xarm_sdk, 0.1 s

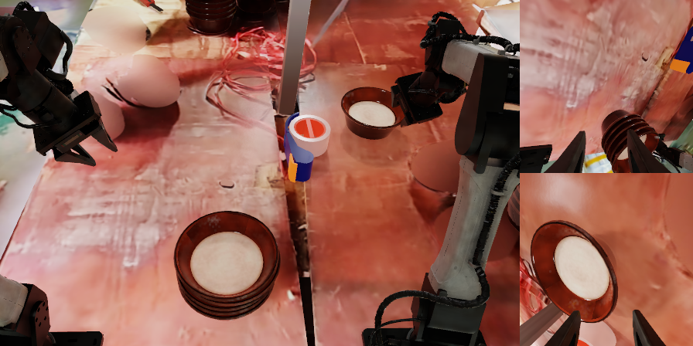R 488 -369 104, 44 7 -89, -84 -31 -44, 47. L 256 222 200, 16 -39 -91, 37 -83 42, 39. Camera -255 -8 694, 69 -5 -73, -3 -100 4
right.set_servo_cartesian([488.0, -369.0, 103.5, -153.6, -4.2, -72.2])
right.set_gripper_position(421)
left.set_servo_cartesian([256.0, 222.0, 199.9, 155.3, 0.5, 23.6])
left.set_gripper_position(351)

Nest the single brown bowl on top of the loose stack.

right.set_servo_cartesian([482.0, -363.5, 101.9, -154.8, -0.5, -72.6])
right.set_gripper_position(415)
left.set_gripper_position(359)
